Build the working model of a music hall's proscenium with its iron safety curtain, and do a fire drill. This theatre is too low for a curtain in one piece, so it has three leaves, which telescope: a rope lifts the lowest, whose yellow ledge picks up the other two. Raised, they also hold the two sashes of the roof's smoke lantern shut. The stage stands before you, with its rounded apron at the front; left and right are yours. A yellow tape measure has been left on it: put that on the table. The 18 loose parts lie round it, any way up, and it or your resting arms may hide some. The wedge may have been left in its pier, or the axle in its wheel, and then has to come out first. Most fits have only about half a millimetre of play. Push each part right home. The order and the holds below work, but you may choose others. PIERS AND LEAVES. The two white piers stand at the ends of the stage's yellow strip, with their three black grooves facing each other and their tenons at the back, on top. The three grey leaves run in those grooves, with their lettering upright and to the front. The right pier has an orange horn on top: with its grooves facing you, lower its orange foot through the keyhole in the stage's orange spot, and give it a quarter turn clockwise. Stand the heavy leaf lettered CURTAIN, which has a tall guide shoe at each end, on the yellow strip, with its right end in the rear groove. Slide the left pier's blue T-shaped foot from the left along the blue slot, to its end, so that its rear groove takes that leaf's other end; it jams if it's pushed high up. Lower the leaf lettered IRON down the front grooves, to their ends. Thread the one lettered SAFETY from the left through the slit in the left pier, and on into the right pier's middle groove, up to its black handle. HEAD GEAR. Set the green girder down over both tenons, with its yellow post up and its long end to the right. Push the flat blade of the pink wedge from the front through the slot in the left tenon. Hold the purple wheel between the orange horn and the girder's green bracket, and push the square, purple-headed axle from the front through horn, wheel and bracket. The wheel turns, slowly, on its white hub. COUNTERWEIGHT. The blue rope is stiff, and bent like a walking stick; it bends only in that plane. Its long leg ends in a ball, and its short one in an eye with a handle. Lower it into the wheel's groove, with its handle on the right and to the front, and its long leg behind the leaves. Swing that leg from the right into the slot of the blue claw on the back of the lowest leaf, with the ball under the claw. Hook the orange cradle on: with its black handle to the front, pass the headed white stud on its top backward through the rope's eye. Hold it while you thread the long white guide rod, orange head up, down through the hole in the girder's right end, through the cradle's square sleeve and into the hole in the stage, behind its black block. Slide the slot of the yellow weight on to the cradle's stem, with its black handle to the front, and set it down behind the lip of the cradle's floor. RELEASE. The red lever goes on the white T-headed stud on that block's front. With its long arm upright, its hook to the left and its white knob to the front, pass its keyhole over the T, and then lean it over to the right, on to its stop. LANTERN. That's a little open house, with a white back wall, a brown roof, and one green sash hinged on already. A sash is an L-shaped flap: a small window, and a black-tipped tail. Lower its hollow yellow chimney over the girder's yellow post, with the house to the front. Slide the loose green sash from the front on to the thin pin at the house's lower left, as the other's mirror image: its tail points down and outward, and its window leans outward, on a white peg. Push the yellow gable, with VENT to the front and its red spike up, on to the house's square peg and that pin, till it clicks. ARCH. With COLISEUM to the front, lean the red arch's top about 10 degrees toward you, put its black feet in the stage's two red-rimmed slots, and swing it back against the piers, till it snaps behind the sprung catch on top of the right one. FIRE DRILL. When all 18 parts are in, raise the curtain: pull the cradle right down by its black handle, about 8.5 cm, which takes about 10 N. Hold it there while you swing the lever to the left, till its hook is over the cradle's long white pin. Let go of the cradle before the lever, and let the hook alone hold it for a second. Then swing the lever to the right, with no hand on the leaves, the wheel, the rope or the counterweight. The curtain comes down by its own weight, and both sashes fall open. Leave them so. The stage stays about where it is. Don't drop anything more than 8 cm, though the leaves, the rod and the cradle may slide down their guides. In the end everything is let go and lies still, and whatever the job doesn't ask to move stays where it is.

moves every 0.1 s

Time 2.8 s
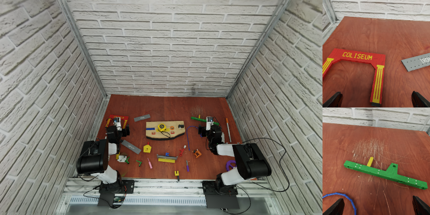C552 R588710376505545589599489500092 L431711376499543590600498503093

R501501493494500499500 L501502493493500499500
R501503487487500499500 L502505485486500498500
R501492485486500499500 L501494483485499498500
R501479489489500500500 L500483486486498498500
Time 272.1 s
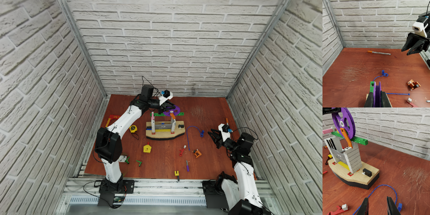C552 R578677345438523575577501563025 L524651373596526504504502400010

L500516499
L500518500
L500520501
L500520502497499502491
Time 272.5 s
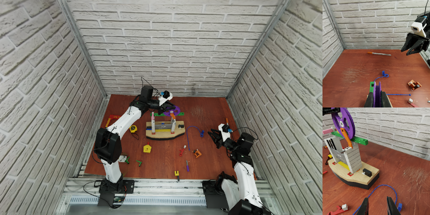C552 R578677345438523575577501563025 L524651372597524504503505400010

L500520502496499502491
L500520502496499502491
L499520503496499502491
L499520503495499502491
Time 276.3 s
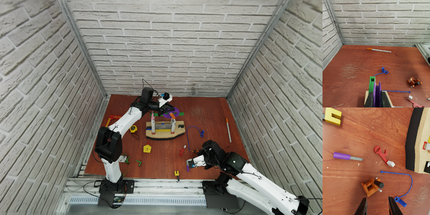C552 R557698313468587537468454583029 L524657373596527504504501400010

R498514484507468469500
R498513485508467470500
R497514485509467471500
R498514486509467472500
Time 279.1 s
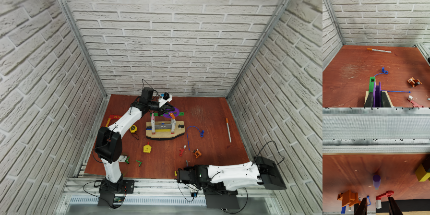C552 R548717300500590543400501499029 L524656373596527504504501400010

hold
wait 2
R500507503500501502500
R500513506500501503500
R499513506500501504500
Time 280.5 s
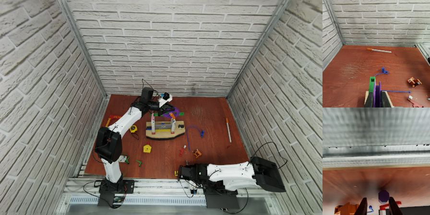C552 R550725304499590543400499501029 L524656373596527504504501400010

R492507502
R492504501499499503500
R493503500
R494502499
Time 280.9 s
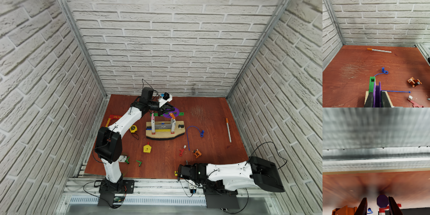C552 R549726305499590543400498501029 L524656373596527504504501400010

R495501498
R495501498
R495501498
R496501499
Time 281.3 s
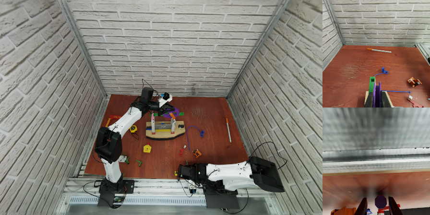C552 R548726305498590543400497500029 L524656373596527504504501400010

R497501499
hold
hold
hold
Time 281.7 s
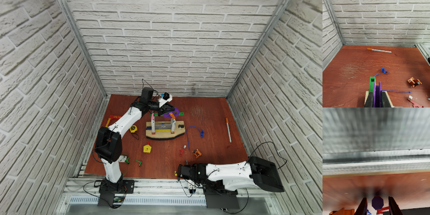C552 R548726304496591542400496500029 L524656373596527504504501400010

hold
R501500500500500499471
R500500500500500500471
R500500500500500500489
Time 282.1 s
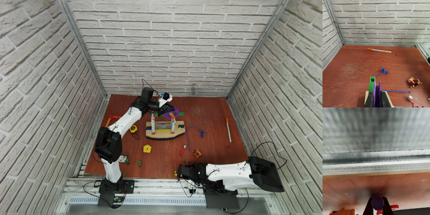C552 R548726304497591542400496500012 L524656373596527504504501400010

R500500500500500500489
R500500500500500500489
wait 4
R507490498499500496490
R514481495498500493490
R505472499498502501490
R490465504498505511490
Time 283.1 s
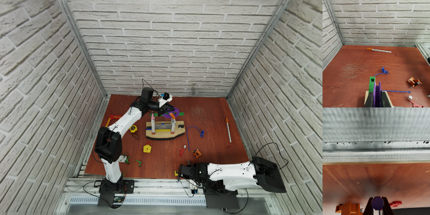C552 R550722304499591541400498501012 L524656373596527504504501400010

R477463509498508523490
R470462513498511530490
R465459518498512537490
R459453522499513544490
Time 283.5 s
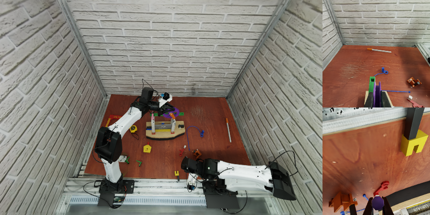C552 R545714307483590541403477509012 L524656373596527504504501400010

R456447526500512548490
R456444528501511551490
R458440529502508552490
R458435530504505553490
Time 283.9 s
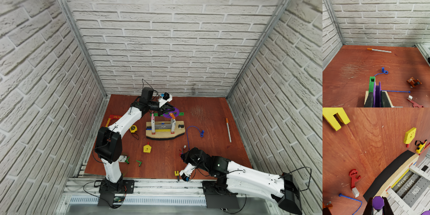C552 R536702316453575546424439522012 L524656373596527504504501400010

R458422531508500556490
R459412531512496558490
R463404530517490557490
R467397527521486556490
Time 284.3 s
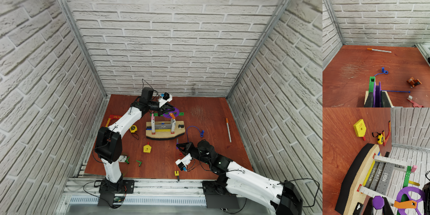C552 R528688327427544552460410519012 L524656373596527504504501400010

R473406529523484548490
R478414529524482541490
R484436532520486530490
R488449533517489522490
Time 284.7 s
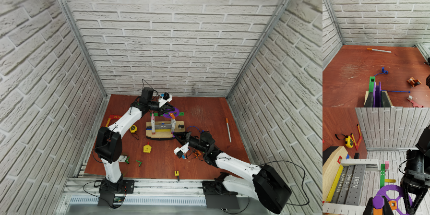C552 R521677342413512548490401507012 L524656373596527504504501400010

R491458533512494515490
R495467534508498510490
R497473528506500507490
R499478524505500506490
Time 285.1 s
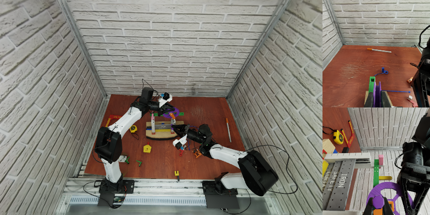C552 R520674352412507547495400505012 L524656373596527504504501400010

R499478515505500506490
R499477509505500506490
R498475504506499506490
R498475503506499506490
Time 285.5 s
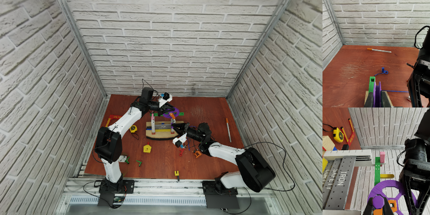C552 R520675355412507547495400506012 L524656373596527504504501400010

R498475503506499506490
R499476504506500506490
R499479503505500505490
R500486502503500503490
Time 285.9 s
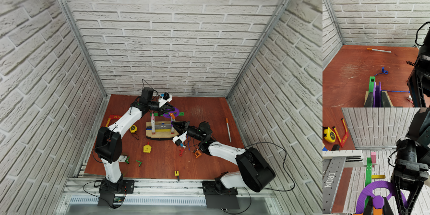C552 R520671356412502547499400501012 L524656373596527504504501400010

R501494501
R501498500
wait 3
L502501500
L503502499
L502502499
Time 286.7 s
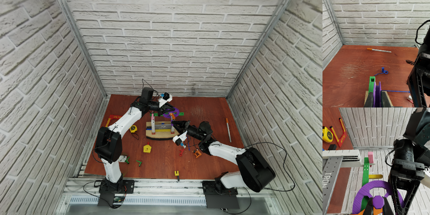C552 R520669356412500547500400500012 L524657373596527504504501400010

hold
hold
L502498501
L502498501
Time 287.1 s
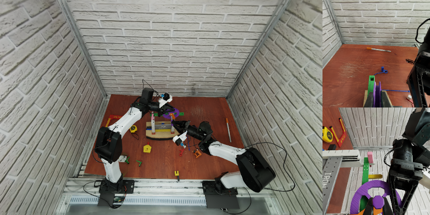C552 R520669356412500547500400500012 L524657373596527504504500400010

L501498501
L501498501
hold
hold
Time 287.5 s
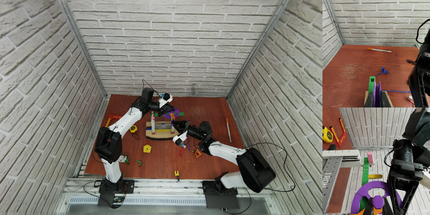C552 R520669356412500547500400501012 L524657373596527505504501400010

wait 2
R500500502500501502490
R501500503499501504490
R501500503499501504490
R501502502499501503490
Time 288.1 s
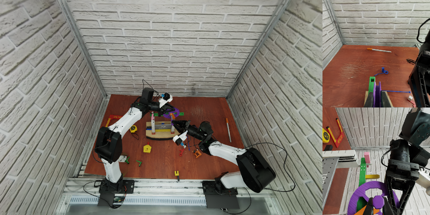C552 R520667356412498547502400500012 L524657373596527505504501400010

R500506502
R500508503
R500510503
R501509502
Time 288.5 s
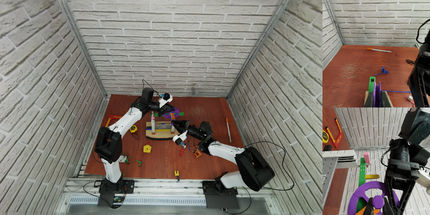C552 R520667356412497547503400500012 L524657373596527505504501400010

R501506501
hold
hold
hold
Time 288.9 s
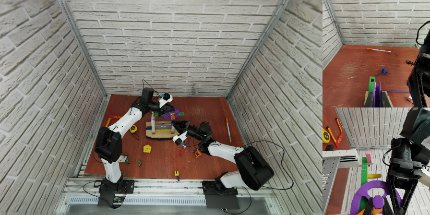C552 R520669356412497548504400501012 L524657373596527505504501400010

hold
hold
R500501502500499501490
R500501503
R500501503
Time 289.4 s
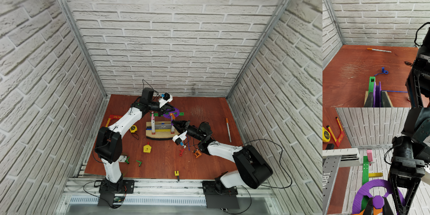C552 R520670357413498548504400502012 L524657373596527505504501400010

R499497502
R499495501
R499495501
R499495502
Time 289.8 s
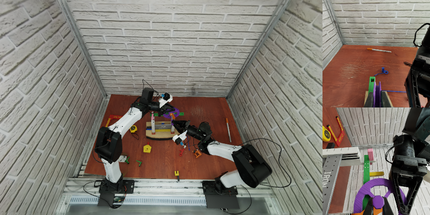C552 R520670358413498549504400502012 L524657373596527505504501400010

R498495502
R498494502
R498493503
R498492505
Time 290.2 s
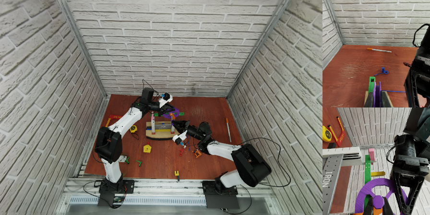C552 R520671358413498548504400502012 L524657373596527505505501400010

R498492507
R498491506
R499491505
R500491505
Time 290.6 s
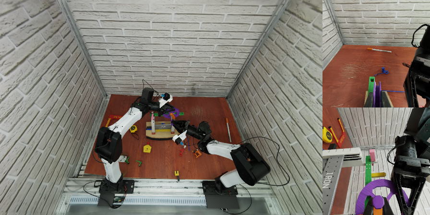C552 R520671358412498547503400503012 L524657373596527505505501400010

R500491505
R499491505
R499491505
R500491505
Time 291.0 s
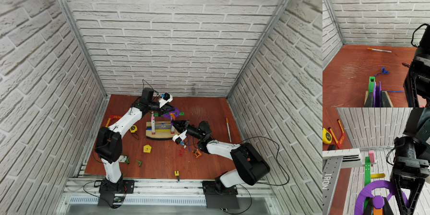C552 R519671358411498546504400502012 L524657373596527505505501400010

R501493505
R502495505
R502497504
R502497504
R502497504
R502498504
R502498504
R502498504
R502498504
R502498504
R502498504
R502498504
R501498500
R500499497500501500490
R500500495
R500500494
R503498495
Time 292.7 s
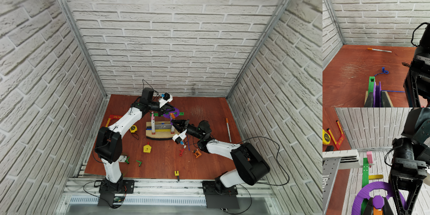C552 R519670358411497545504400502012 L524657373596527505505501400010

R506496496501504501490
R505496496501504501490
R505498496501503501490
R501501490
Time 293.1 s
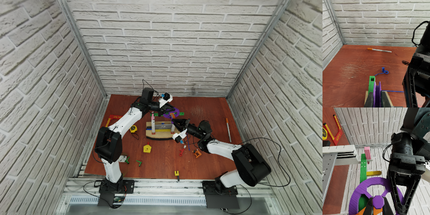C552 R520669360413497549505400501012 L524657373596527505505501400010

R500501490
R501500490
R500500490
R500501490
R500501492
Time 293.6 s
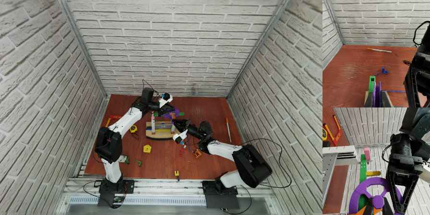C552 R521668359413496549505400501012 L524657373596527505505501400010

R499501494
R498502496
R498502497
R498503498
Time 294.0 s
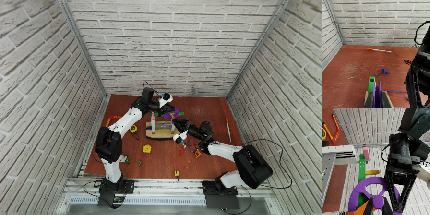C552 R521668358413495550506400500012 L524657373596527505505501400010

R498503498
R498503497
R498503497
R498503498
R498502498
R499502499
R499503499
R499502499
R499502499
R499502500
R499502500
R499502500
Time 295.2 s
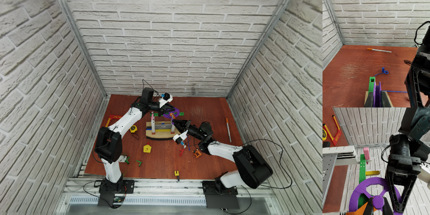C552 R521668358413495549505400500012 L524657373596527505505501400010

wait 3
R498501498499499499490
R496502496499497499490
R497501496
R497499497
